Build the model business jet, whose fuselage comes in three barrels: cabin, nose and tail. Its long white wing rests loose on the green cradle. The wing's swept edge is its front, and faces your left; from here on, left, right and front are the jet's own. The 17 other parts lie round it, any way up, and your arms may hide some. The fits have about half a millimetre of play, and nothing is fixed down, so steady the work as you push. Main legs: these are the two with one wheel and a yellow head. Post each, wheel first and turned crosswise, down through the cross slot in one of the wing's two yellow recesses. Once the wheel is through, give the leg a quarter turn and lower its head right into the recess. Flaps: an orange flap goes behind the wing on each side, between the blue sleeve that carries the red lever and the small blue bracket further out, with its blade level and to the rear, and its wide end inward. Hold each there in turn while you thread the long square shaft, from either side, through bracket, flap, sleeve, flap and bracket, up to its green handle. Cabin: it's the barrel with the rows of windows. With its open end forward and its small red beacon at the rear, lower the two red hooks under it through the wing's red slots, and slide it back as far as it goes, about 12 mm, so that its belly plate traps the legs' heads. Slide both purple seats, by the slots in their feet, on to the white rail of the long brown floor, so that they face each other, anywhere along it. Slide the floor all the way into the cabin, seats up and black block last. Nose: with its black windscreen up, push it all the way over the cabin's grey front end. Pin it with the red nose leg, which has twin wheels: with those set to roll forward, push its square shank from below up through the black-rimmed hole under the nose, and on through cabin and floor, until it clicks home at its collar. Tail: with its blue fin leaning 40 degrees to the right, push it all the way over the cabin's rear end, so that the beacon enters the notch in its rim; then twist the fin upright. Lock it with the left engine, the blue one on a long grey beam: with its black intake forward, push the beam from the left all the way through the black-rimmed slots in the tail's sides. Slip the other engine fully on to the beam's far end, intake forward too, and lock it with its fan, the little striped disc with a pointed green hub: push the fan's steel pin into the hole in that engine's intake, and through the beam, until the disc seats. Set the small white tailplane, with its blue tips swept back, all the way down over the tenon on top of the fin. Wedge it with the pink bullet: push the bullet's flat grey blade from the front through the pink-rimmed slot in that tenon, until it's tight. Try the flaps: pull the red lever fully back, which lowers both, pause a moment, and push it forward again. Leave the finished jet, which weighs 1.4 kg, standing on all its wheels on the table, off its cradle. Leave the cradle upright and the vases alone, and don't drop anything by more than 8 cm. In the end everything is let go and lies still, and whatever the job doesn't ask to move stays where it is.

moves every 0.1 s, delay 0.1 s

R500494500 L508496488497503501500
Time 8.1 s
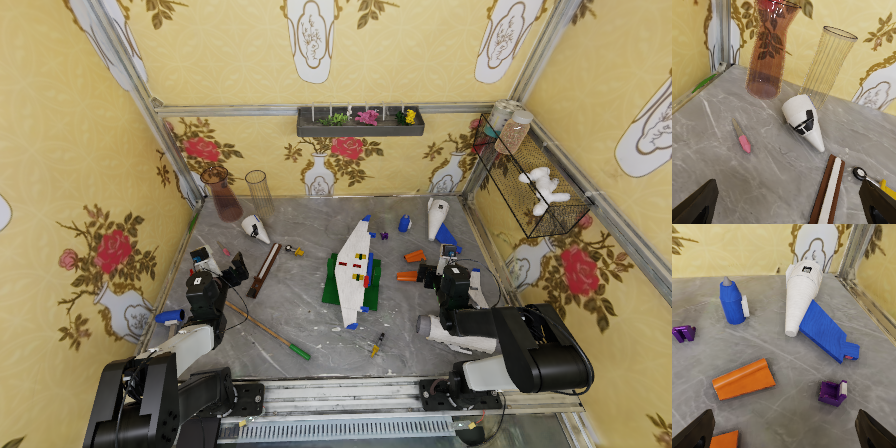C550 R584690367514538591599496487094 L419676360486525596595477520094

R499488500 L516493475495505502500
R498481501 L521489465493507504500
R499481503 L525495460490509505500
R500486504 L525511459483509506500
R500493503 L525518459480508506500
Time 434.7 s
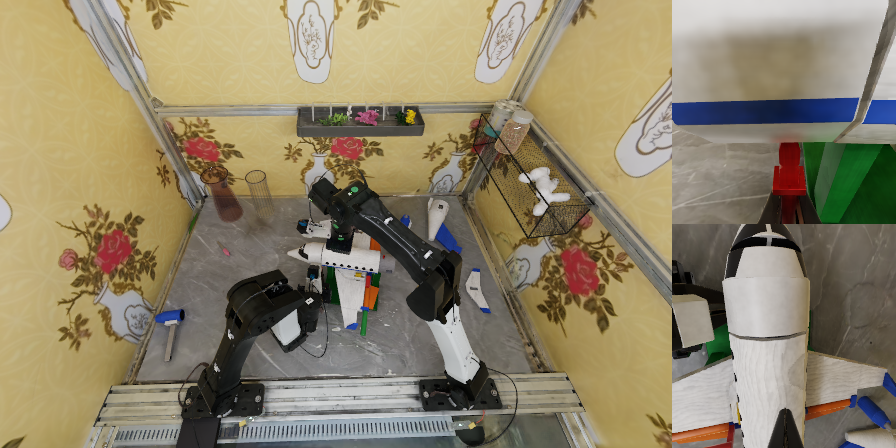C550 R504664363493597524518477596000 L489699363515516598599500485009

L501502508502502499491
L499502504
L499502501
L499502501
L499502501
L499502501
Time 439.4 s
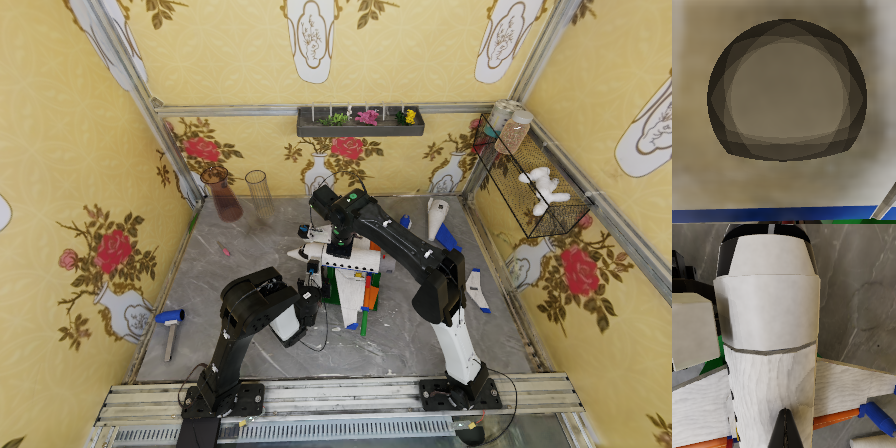C550 R504669363492597525518477596000 L489696366517514598599500483009

R499514499 L502481502504500495491
R499514499 L502481502505500495491
R499514499 L502481502505500494491
R499514499 L502481502505500494491
R499514499 L502481502505500494491
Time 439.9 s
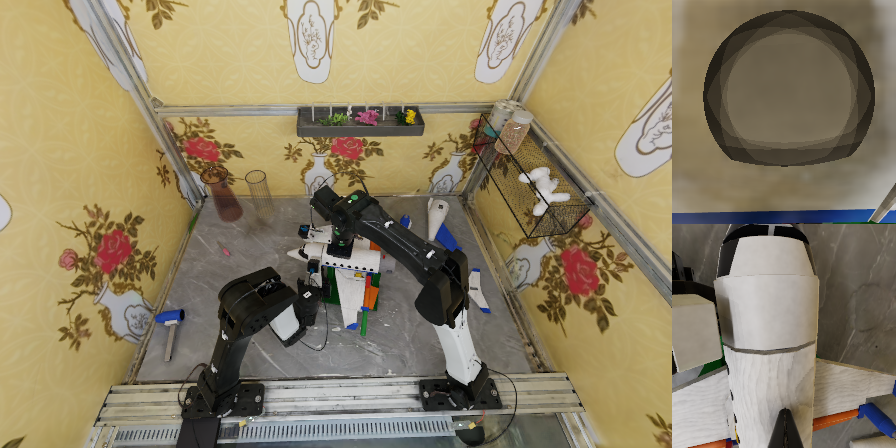C550 R504669363491596526518476595000 L489696366517515597599501483009

R499514499 L502481502505500494491
R499514499498499498500 L502482502505500494491
R499513499498499498500 L502482502505500494491
R500513500498499498500 L502482502505500494491
R500513500497500498500 L502482502505500494491
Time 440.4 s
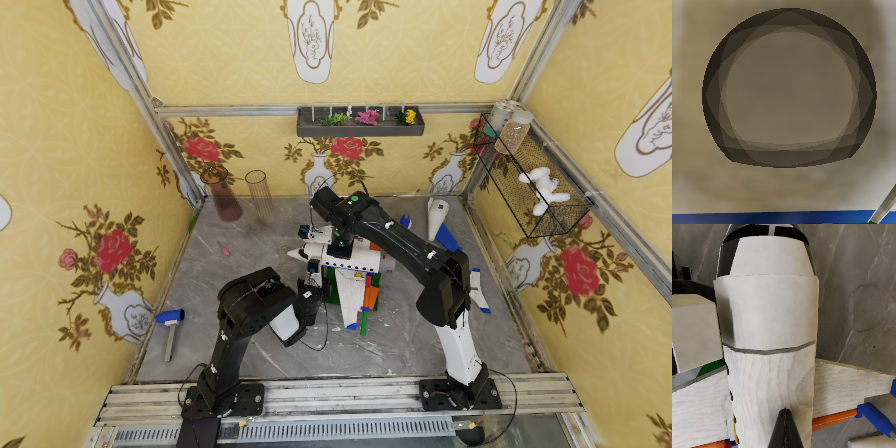C550 R504669363491596527517475595000 L489696366517515597599501483009

R500513500497500498500 L502483502505500494491
R500513500497500498500 L502483502505500494491
R500513500497500498500 L502483502505500494491
R500513500497500498500 L502483502506500494491
R500513500497500498500 L502483501506500494491
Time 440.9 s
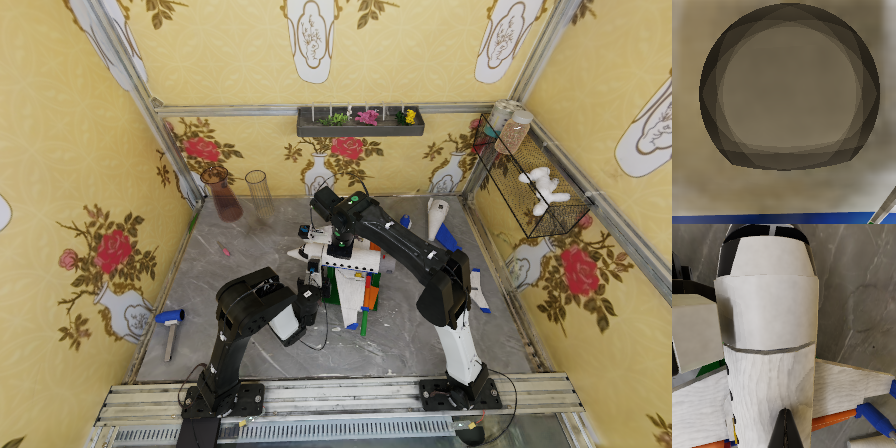C550 R504669363491596527517475595000 L489696366517516597598501483009

R500513500497500498500 L502483502506500494491
R500513500497500498500 L502483501506500494491
R500513500497500498500 L502483501506500494491
R500513500497500498500 L502483502506500494491
R500514500497500497508 L505483501506500494508
R500514500497500497500 L507482500506500494500
R500514500497500497500 L507482501506500494500
R500514500497500497500 L504483502506500494500
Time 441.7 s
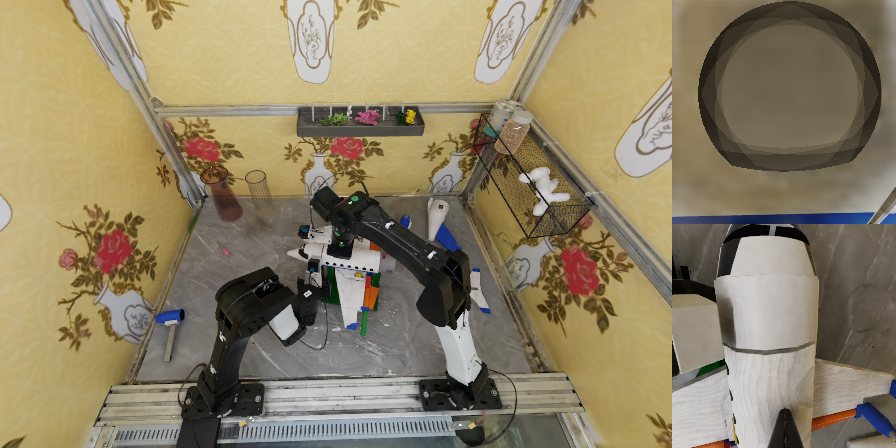C550 R504669363491596527517475595000 L489696366517516597599501483009

R500514500497500498500 L504483502506500494500
R500514500497500498500 L505483502506500494500
R500514500497500498500 L504483502506500494500
R500514500497500498500 L504483502506500494500
R500514500497500497500 L504483502506500494500
R500514500497500498500 L504483502506500494500
R500514500497500498500 L504483502506500494500
R500514500497500498500 L504483502506500494500
R500514500497500498500 L504483502506500494500
R500514500497500498500 L504483502506500494500
R500514500497500497500 L504483502506500493500
R500514500497500497500 L504483502506501493500
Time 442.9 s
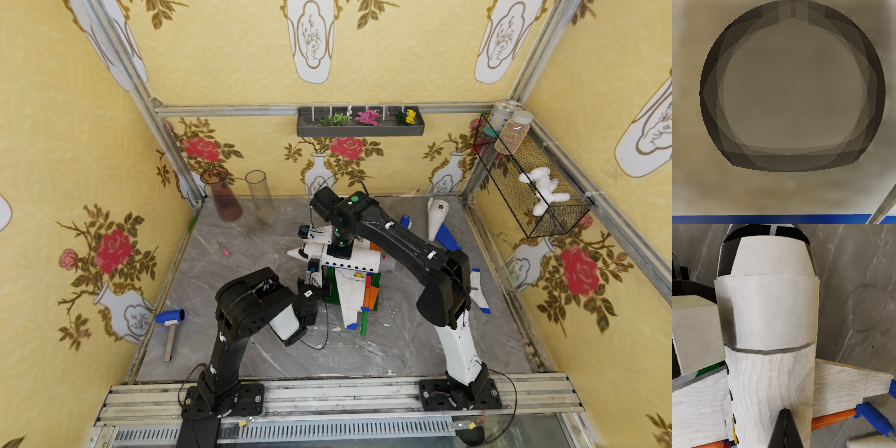C550 R504669363491596527517474595000 L489696366516516597599502484009

R500514500497500498500 L504483501506501493500
R500514500497500498500 L504483501506501493500
R500514500497500498500 L504486501506501494500
R500514500497500498500 L504490501505501495500
R500514500497500498500 L504490501505501495500
R500513500497500497500 L503493500504501495500
R501512501497500497500 L503496500504502496500
R501511501497500497500 L503497500504502496500
R501510500497500497500 L503500500503502497500
R501509500497500497500 L502502499503501497500
R501509500497500497500 L502504499502501497500
R501509500497500497500 L502504499502501497500
R500509500497500497500 L502504499502502498500
R500509500497500498500 L502504499502502498500
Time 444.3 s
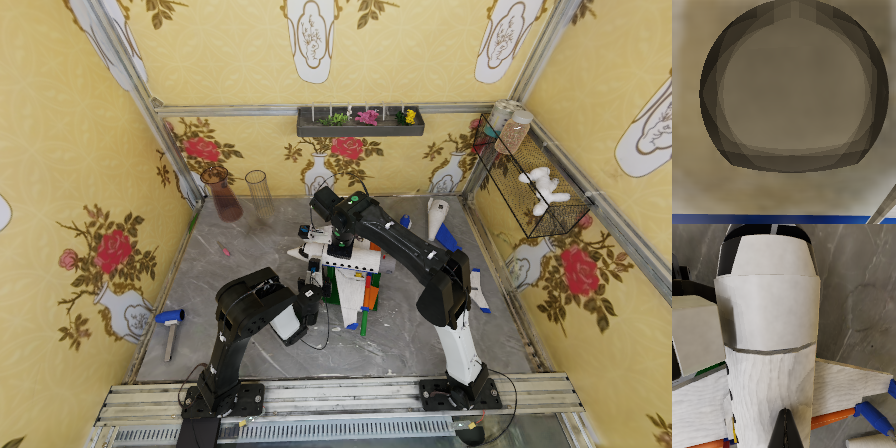C550 R504669363492596527517474595000 L489695366515516598599502485009

R500509500497500498500 L502505499502502498500
R500509500 L502505499502502498500
R501508500 L502503499502502498500
R502508500 L502502499502502498500
R501508500 L501502498
